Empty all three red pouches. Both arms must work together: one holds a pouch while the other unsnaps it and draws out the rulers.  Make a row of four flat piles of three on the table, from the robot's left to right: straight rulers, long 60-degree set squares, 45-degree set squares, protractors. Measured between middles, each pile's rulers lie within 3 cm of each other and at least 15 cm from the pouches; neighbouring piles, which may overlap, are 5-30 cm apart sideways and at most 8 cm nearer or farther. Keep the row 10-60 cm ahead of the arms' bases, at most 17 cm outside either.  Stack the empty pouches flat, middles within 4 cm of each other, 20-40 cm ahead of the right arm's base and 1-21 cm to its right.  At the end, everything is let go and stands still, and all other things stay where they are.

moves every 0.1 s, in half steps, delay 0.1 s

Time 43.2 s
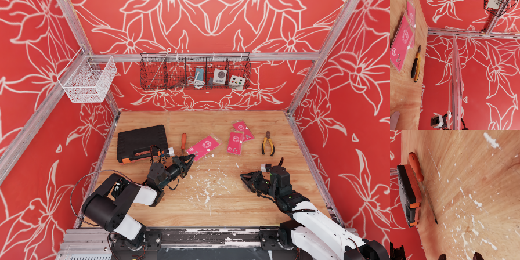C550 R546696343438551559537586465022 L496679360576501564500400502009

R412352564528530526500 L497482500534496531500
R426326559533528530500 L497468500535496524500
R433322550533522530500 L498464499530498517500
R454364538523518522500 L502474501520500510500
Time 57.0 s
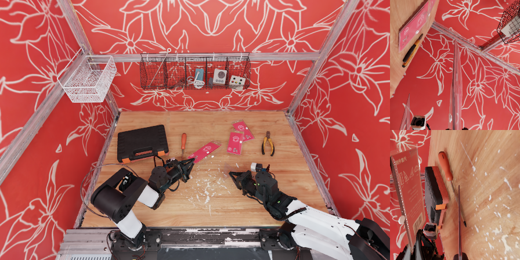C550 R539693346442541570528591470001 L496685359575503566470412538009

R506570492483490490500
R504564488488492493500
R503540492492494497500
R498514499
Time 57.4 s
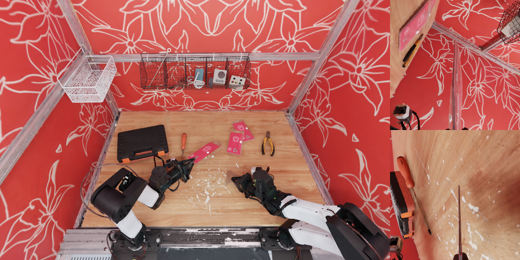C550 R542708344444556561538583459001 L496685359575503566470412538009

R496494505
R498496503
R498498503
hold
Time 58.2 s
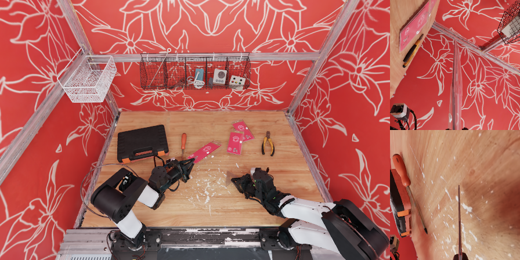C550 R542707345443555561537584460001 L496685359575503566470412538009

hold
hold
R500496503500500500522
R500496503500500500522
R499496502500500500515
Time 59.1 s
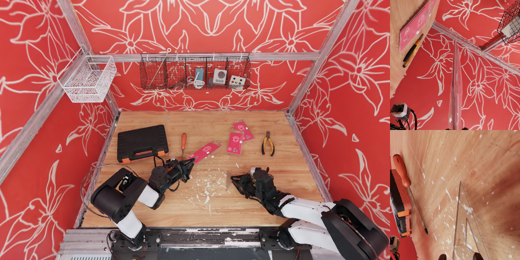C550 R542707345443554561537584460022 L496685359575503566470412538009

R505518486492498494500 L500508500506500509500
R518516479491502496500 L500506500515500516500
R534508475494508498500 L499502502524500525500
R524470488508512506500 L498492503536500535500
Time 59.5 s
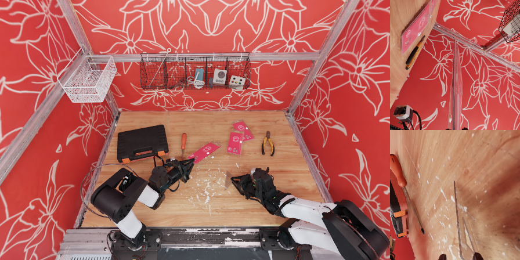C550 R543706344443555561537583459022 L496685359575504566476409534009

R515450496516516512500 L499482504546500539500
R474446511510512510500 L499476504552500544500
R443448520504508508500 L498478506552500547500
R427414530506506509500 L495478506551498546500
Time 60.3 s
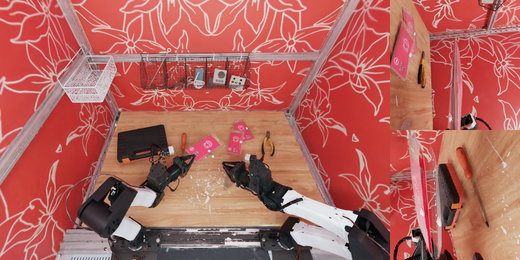C550 R528672351438532571522595477022 L497676359575500566510401489009

R486420509509506512500 L494496508510496510500
R496470502501504506500 L494500508504496505500
R501496498 L495504506
L495502506
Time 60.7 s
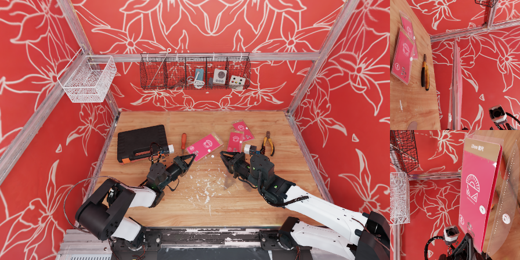C550 R526662352437525573518597482022 L497675359575500566513402485009

L495500506
L495500506
L496500505
L496500505
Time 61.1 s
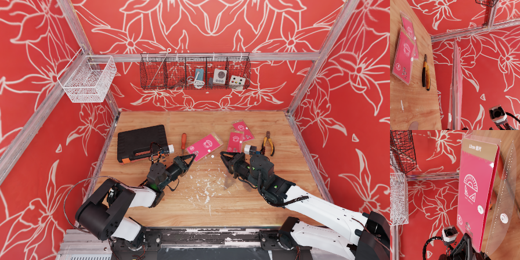C550 R526663352437526574518597481022 L497675359575500566514402484009

R501496498 L498500503
L498500503
hold
hold
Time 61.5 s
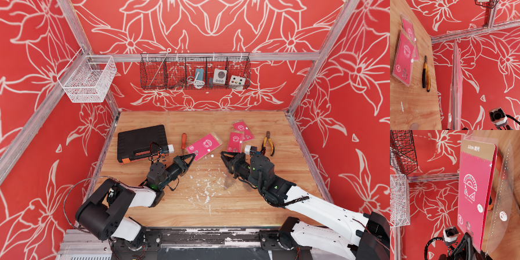C550 R526662352438526574516597480022 L496675360575500566514402484009

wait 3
R491470516515500514500 L500500500500500500507
R484440531531498528500
R487480558530502527500
R494538575521506518500
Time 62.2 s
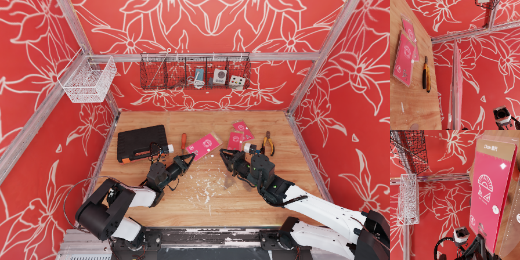C550 R524657356437514576508599489022 L496675360575500567514402485009

R501578568510506507500
R502576551505504504500
R501520526511500508500
R502486511514498511500
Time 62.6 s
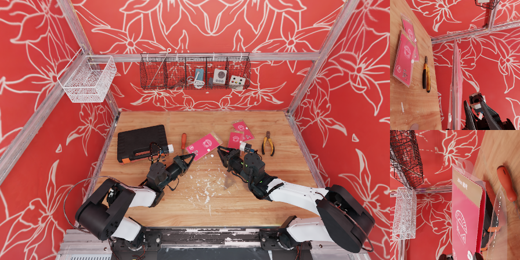C550 R524671366441515579508599488022 L496675360575500567514402485009

R502486504514498508500
R502506501509498504500
R500532503
R500554503498498496500
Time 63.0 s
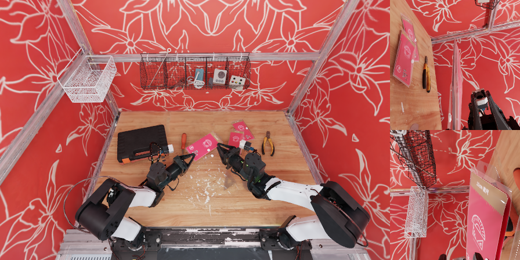C550 R524668367440507580503600494022 L496675360575500567514402485009

R499556504496498495500 L500504500503500502500
R499546504496498495500 L500508500507500508500
R500530503 L501502498515502514500
R503524500 L502496497521502518500
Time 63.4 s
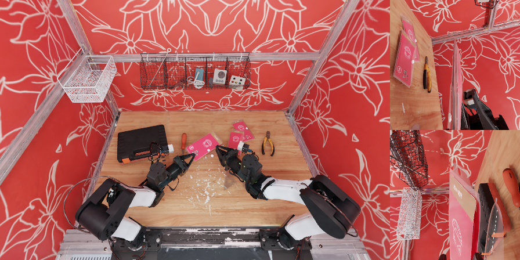C550 R523674368440510579505599491022 L496675360575500567517403482009

R504516498 L504492495524502521500
R504518498 L505488494526502522500
R504520498 L506482492527502518500
R504520498 L507482490524504515500
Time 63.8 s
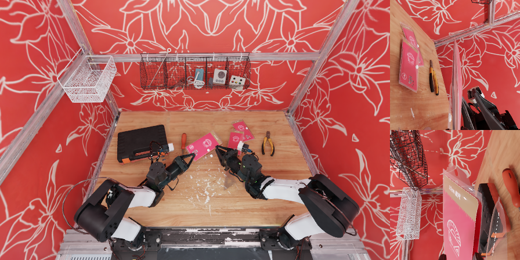C550 R523673368440509579504600492022 L496674360575500567526408471009

R504518498 L508488493517504510500
R504512498 L508490493511504506500
R501504498 L508494493506504502500
L508494493
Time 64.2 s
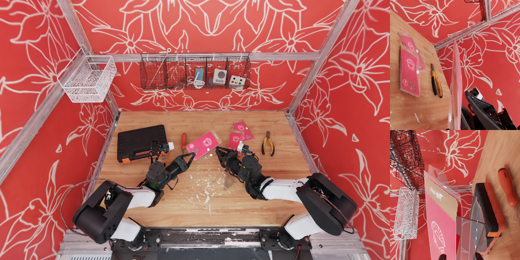C550 R523675368440510579505599491022 L496673360575499567530411466009

L506494492
L506494492
L505494494
L504496495
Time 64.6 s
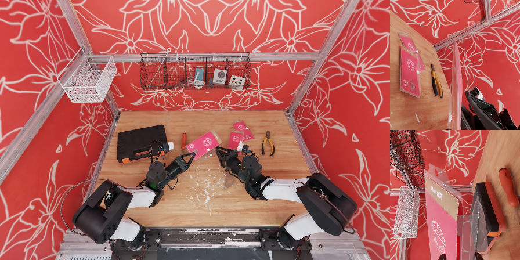C550 R523675368439510579506599492022 L496673360575499567530411465009

L502498497
R502504501 L502498497
L502498497
L502498497
L502498497
L502498497
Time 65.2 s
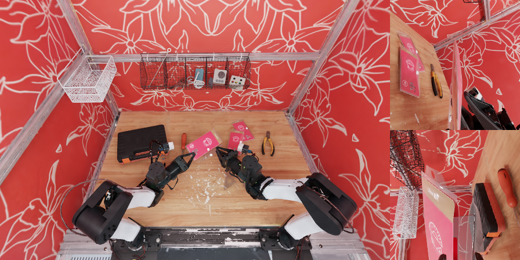C550 R523676368440510579506599491022 L496673359575498566530411465009

hold
hold
hold
hold
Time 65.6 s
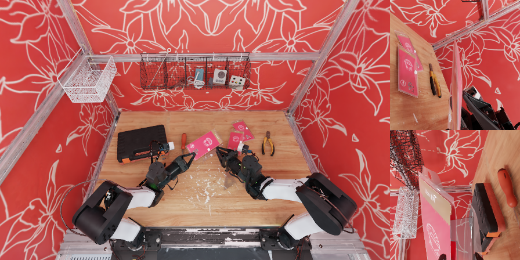C550 R523676368440510579506599491022 L497672359575498566529411464009

hold
L499504502482500487500
L496508505464500471500
L496514505455500464500
L496518505452500461500
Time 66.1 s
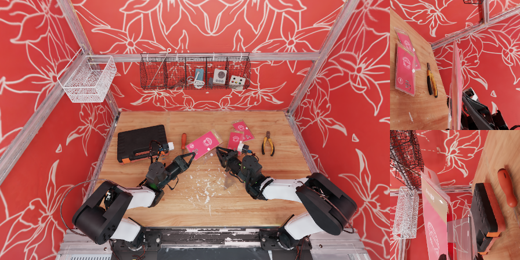C550 R523676368439510579506599491022 L496672359575498566521406473009

L496526505450500463500
L495536506449500464500
L495546504453500470500
L496552502455500476500
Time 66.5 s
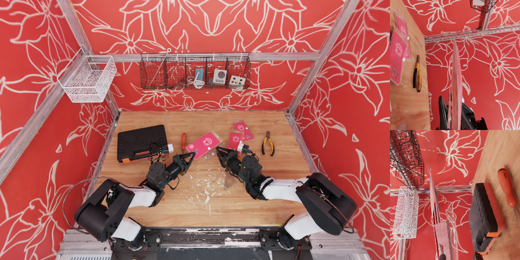C550 R523676368439510579506599491022 L497674360575498566503400493009

L494544498466498485500
L494534498477498490500
L493526500485498496500
L493526500488498499500
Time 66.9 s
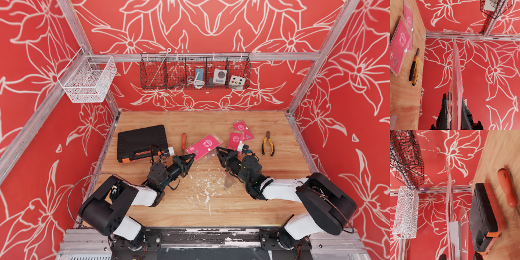C550 R523676368439510579506599491022 L497676360575499566496400502009

L493528500489498502500
L493528500489498502500
L494524501492498501500
L494520501493498502500
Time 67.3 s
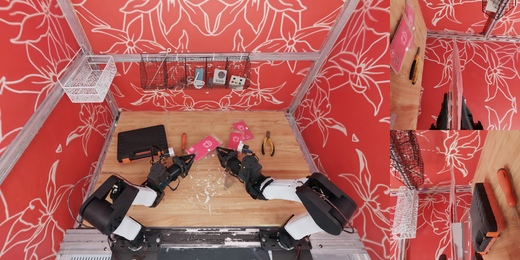C550 R523676368439511579506599491022 L497677360575500566496400505009

L496518502495498504500
R500496500 L496514502495498504500
R500494500 L496514502
R500494500 L496512502
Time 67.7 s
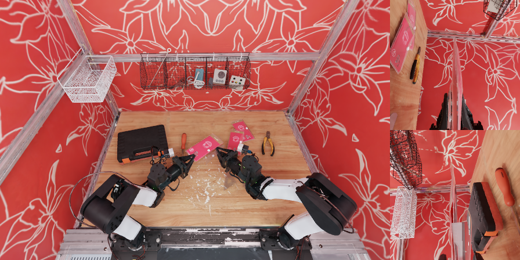C550 R523676367439512579507599490022 L496678360575500566495400505009

R500494500 L497512500
R500494500 L499510502
R499492502 L500508500
R499492502 L500508500
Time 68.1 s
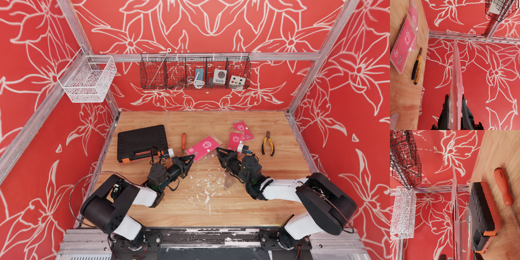C550 R523677367439512578507599490022 L496679360574501567496400506009

R499490502 L501506498
R499492502
R499492502
R499492502
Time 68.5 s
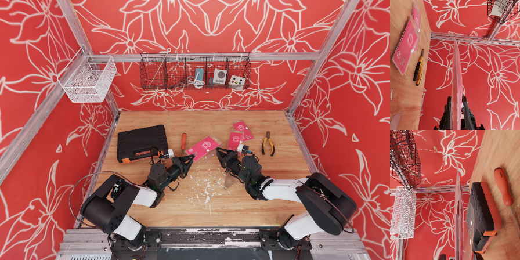C550 R523677367439512578507599490022 L496679360574502567496400507009

R499492502
R499492502
R498492503505500504495
R496492505505500504495
R496500505505500504490
R498506503502500501491
R499504502502500501493
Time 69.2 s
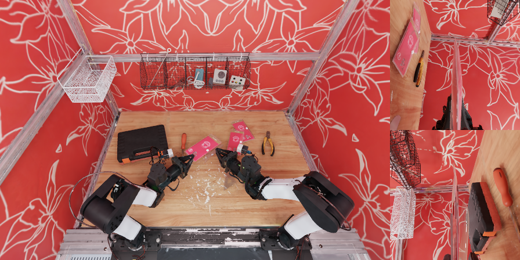C550 R523678368439512578507599490011 L495679361573502568496400507009

R500500500502500501495 L502500497
R506500492500500500495 L502500497
R513498482500500500495 L504500495
R523504470497500498495 L505500496
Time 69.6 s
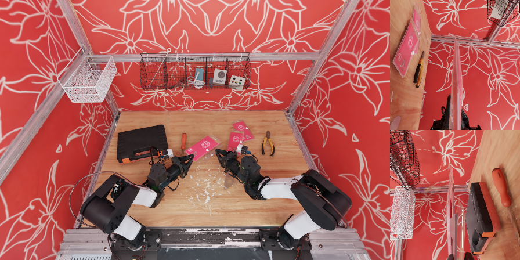C550 R523679368439512578507599490009 L495679361573502568496400507009

R530508460495500496495 L502498497
R545510444492502494505 L498498503
R556516429489502492500 L494498508502494501500
R566504419492502494500 L486500515500488500500
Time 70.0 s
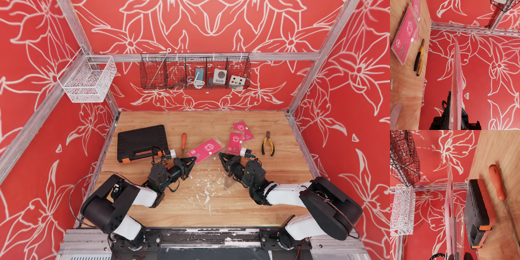C550 R528679360438513578507599489008 L500679356581502559497400508009

R569494419497502498500 L474500528500480500500
R562488441502506501500 L466504539499472502500
R550494460500508500505 L467502538500474500500
R526532479489506492500 L494482511505492496500
